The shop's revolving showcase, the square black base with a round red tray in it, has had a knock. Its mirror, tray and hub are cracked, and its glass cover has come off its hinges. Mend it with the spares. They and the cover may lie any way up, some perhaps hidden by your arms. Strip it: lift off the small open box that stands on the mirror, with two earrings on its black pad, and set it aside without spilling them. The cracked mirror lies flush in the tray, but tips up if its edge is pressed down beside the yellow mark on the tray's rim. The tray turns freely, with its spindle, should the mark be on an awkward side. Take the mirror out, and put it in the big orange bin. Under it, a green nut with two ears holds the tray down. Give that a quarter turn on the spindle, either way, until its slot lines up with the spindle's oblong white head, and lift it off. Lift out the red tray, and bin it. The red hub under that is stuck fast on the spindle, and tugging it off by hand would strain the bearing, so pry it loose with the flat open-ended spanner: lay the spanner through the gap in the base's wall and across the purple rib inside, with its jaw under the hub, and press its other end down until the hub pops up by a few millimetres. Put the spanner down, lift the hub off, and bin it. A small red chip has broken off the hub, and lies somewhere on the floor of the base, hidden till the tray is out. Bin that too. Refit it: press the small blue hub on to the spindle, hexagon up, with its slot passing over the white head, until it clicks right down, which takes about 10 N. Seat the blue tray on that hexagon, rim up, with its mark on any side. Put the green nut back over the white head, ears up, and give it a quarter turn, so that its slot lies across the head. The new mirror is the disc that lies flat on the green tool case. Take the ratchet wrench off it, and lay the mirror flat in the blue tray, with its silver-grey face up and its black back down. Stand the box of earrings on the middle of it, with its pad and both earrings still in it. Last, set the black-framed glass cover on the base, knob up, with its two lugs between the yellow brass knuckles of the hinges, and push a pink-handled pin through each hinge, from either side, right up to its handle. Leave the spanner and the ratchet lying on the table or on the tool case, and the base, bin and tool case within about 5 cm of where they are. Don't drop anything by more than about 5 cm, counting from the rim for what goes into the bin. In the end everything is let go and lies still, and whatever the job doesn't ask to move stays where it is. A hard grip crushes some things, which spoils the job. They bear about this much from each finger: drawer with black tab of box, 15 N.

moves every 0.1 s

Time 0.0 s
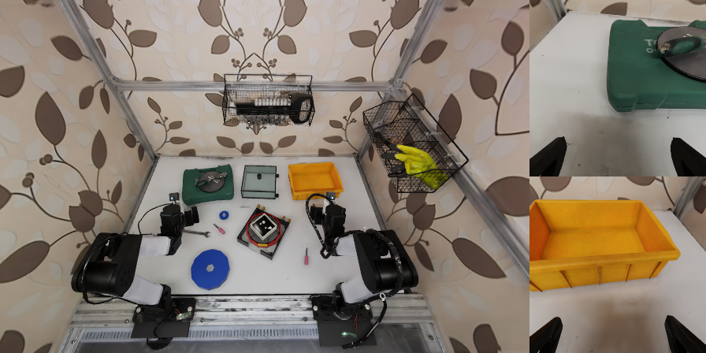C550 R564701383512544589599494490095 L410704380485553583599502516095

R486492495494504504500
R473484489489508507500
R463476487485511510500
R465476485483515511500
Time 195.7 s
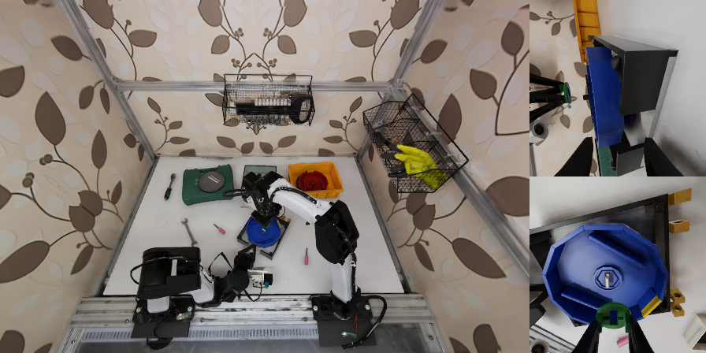C550 R500693356500600499567500574028 L488706337539531587486595472047

R493509500501504501500
R494510500
R494510500
R494509501
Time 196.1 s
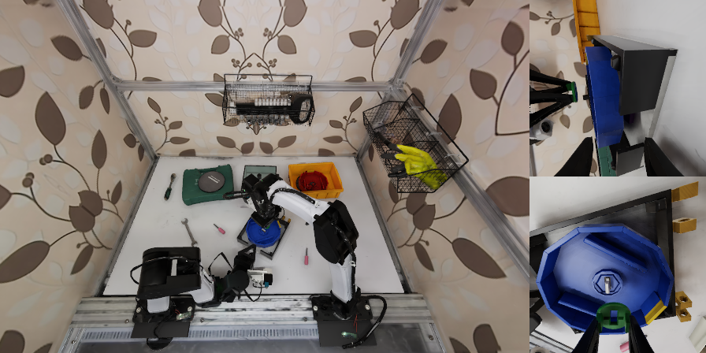C550 R500696355500600499569500572028 L488706337539531587486595472047

R494507501
R494504501
R494502501
R495501500
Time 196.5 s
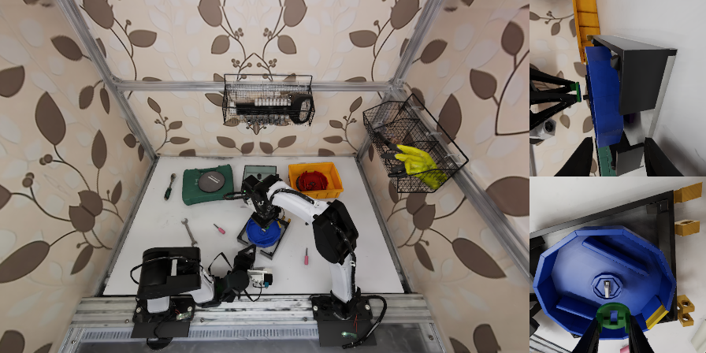C550 R500697356500600500569500572028 L488706337539531587486595472047

R495501500
R495501500
R496501500
R497501500
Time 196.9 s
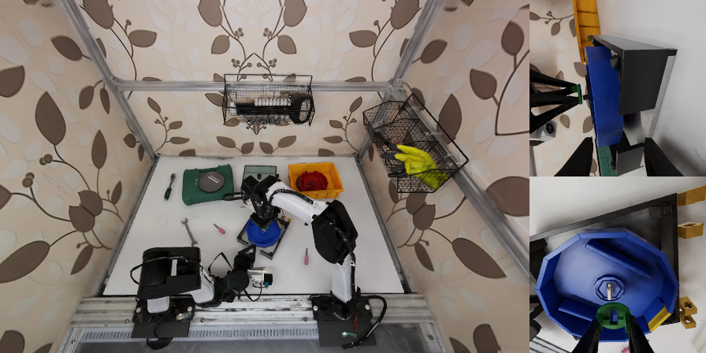C550 R499697356500600500569500572028 L488706337539531587486595472047

hold
hold
hold
hold
R500503500500496500500 L501500505
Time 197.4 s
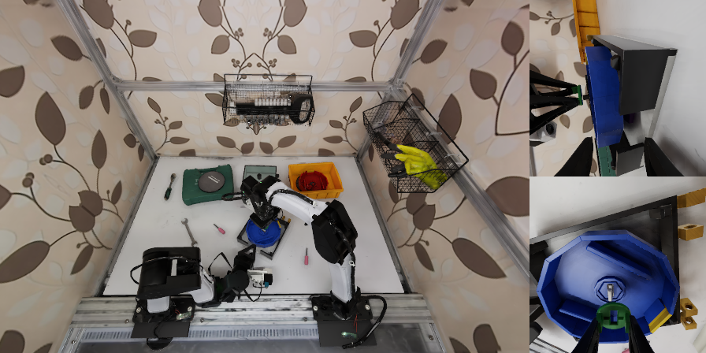C550 R499697356499600500569500572028 L487706337539531587486595472047

R499506501500492500500 L502500511500499500500
R499509501500492500500 L505499514
R500509500500494499500 L509497513
R500508500500496499500 L513494510
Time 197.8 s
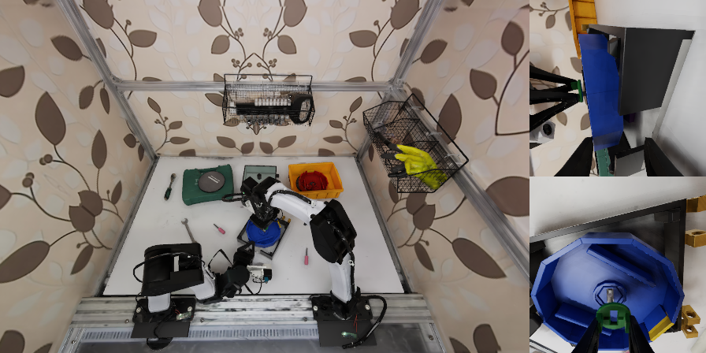C550 R498700356500600500566500575028 L486707341536532588486595471047

R500506500 L513495508
R499506499 L512495507
R498506497 L512495507
R498506497 L511494506
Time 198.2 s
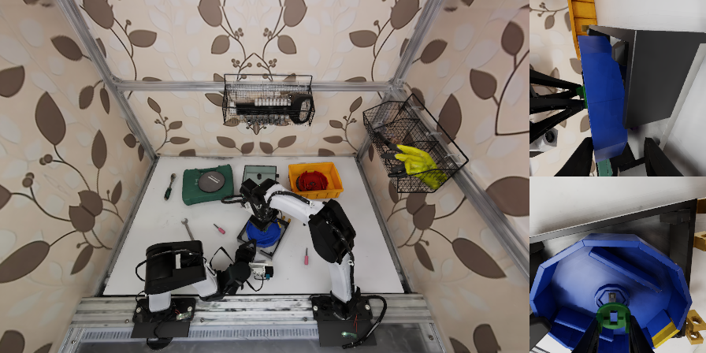C550 R498701355500600500566500575028 L488708343536533587486594470047

R498505498 L510494504
R500504500 L509495502
R501503501 L508494501
R502502501 L508494501
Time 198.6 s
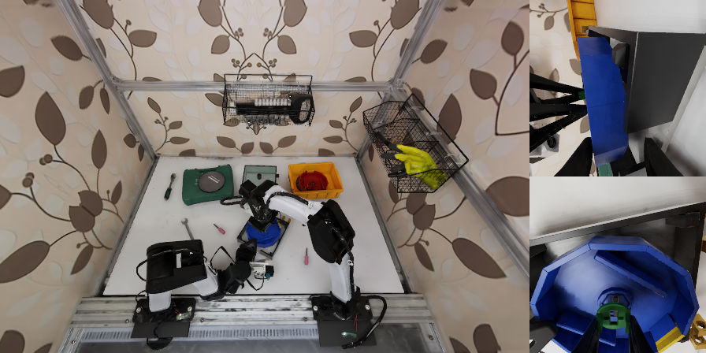C550 R497702355500600500565500576028 L488708344536533587486594470047

R502502500 L508494501
R502502500 L507494501
R502501500 L504496501
L502498500
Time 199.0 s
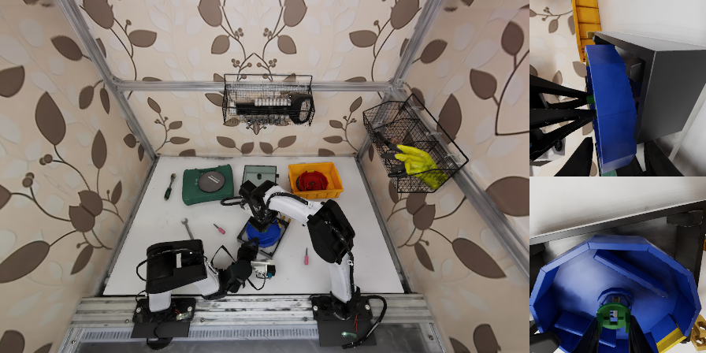C550 R497703355500600500565500576028 L490706344538531587486595472047

hold
hold
hold
R501500501 L500500500500500500494
R502500502 L500500500500500500494
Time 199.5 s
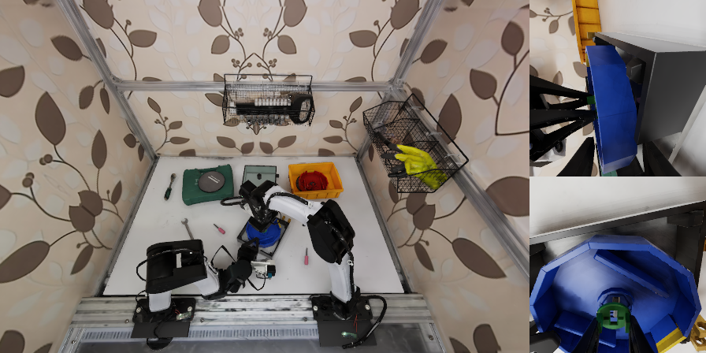C550 R497703355500600500564500577028 L490706344538531587486595472043

R502500501 L500500500500500500488
R502500501 L500500500500500500488
R502502501 L500500500500500500488
R502504501 L500500500500500500488
